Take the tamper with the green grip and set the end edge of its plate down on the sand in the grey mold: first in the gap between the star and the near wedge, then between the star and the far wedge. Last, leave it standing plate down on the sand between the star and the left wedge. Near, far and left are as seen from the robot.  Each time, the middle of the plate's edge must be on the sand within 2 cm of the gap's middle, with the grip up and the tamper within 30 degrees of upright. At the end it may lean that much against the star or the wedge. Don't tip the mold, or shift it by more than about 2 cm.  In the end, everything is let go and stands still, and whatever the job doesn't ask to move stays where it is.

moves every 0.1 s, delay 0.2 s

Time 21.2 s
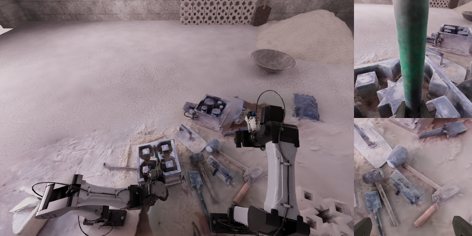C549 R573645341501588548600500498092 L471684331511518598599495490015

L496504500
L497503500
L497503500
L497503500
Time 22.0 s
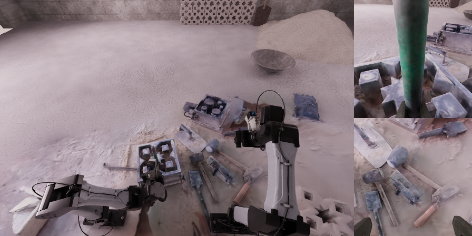C549 R573645341501588548600500498092 L469686330510518598599496491015

L498502500
L498503500
L498505500
L499505500
L499504500
L499504500
L499504500
L499504500
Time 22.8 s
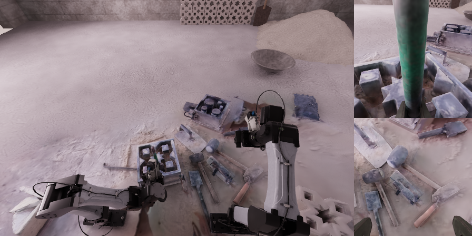C549 R573645341501588548600500498092 L469686330509518598600496491015

L499504500
L499503500
L499503500
L502487502501500495490
L504470504502499489490
L505457505502499488490
L506444506502500487490
L506436508503499487490
L510429509503500484490
L511426508503500483490
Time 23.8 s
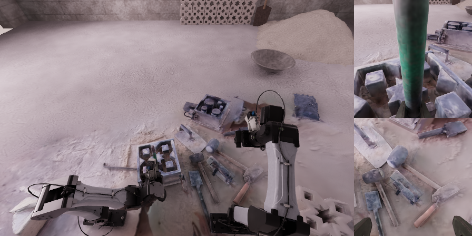C549 R573645341501588548600500498092 L467682331508520598600501491015

L510426507503501484490
L509426507503501484490
L508425507503501484490
L495438514502497486490
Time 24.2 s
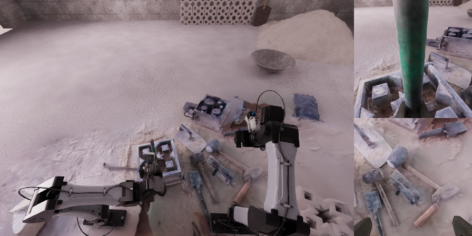C549 R573645341501588548600500498092 L468672332507519598600502492015

L482451521501493488490
L471462526501490491490
L477470531501494492490
L486474535501499492490
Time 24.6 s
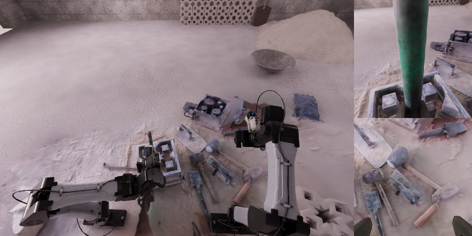C549 R573645341501588548600500498092 L462665338497521598600507501015

L492479535500503493490
L498485525499505496490
L508491521499510495490
L517493520501513493490
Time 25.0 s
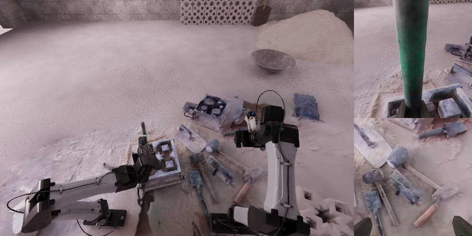C549 R573645341501588548600500498092 L456664348490522597599507508015

L519493520501514492490
L519493517501514493490
L519489515502513492490
L518484511502511491490
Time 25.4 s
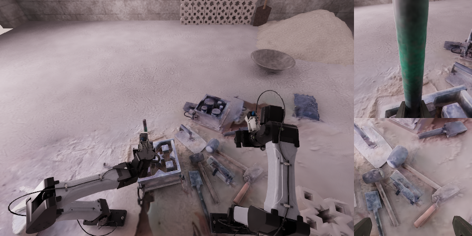C549 R573645341501588548600500498092 L456668354495524597600508503015

L517482509503510490490
L517481508505509488490
L516482508506508487490
L516484507506508488490
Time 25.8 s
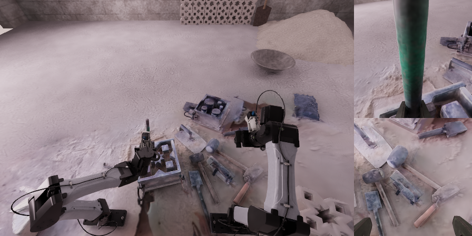C549 R573645341501588548600500498092 L458671356500526597600508498015

L516484507505508489490
L515480506505507490490
L514476505505507489490
L513473505505507489490
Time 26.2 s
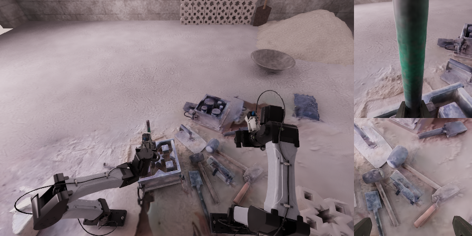C549 R573645341501588548600500498092 L459674357502525597600507496015

L513473505505506489490
L513472505505506489490
L513472504505506489490
L512474504505506490490
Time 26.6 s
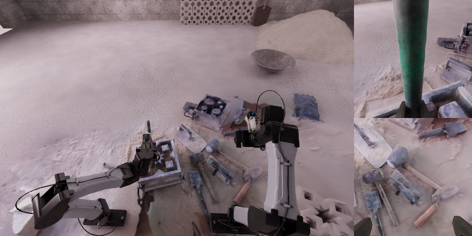C549 R573645341501588548600500498092 L459674357502525597600507496015

L511475503504505491490
L508477502504503492490
L506479502504502494490
L503484501503501495490
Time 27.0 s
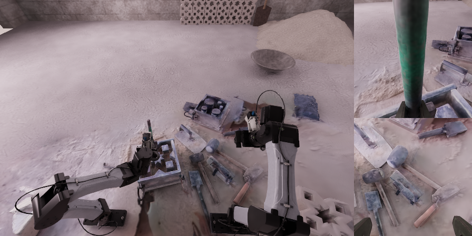C549 R573645341501588548600500498092 L461672358508524597600503492015

L501491501502500497490
L500497500
hold
hold
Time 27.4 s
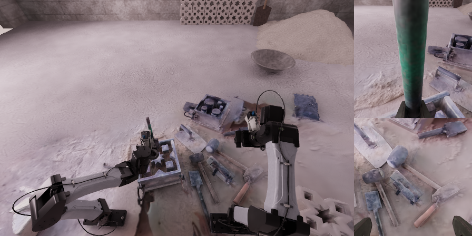C549 R573645341501588548600500498092 L462668358510521597600498490015

hold
L500503500499500501490
L499506500
L499509499498500502490
L499512499497500503490
L498515498497500504490
L498515498497500504490
L499518498497500504490
L499521498497500504490
L499523498497500504490
L499528497496500505490
L498534497495500506490
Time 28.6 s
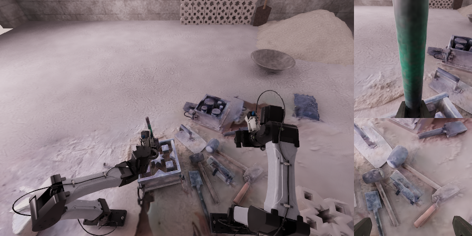C549 R573645341501588548600500498092 L462667358510519598599496490015

L498537496494500507490
L497541496494500508490
L497542495494500508490
L497541495494500508490
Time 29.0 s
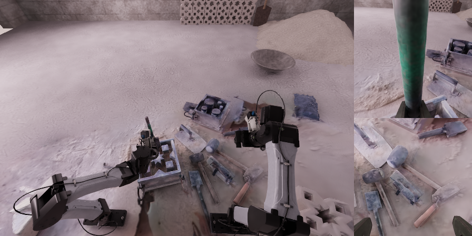C549 R573645341501588548600500498092 L463667359510518598599494490015

L497541494494500508490
L497540494494500508490
L497539494494500508490
L496539494494500508490
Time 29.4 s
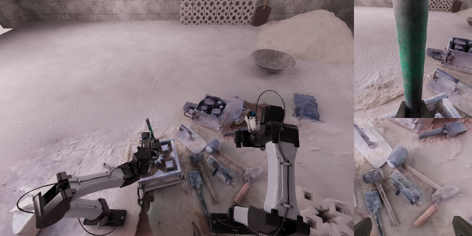C549 R573645341501588548600500498092 L463671359510518598599494490015

L496540493494500508490
L496540493494500508490
L496540493494500508490
L496540493494500508490
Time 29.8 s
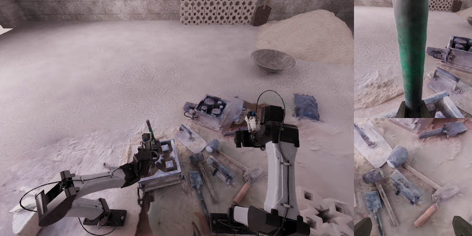C549 R573645341501588548600500498092 L463673359510518598599495490015

L496539493494500508490
L495540492494500508490
L495540492494500508490
L495540492494500508490
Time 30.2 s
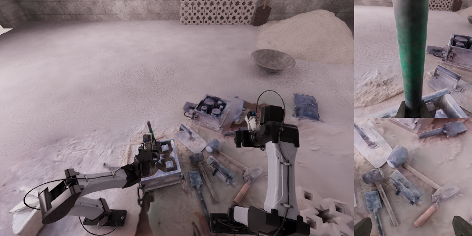C549 R573645341501588548600500498092 L463676359510518598599495490015

L495540492494499508490
L494540492494499508490
L494539491494500508490
L494539491494500508490
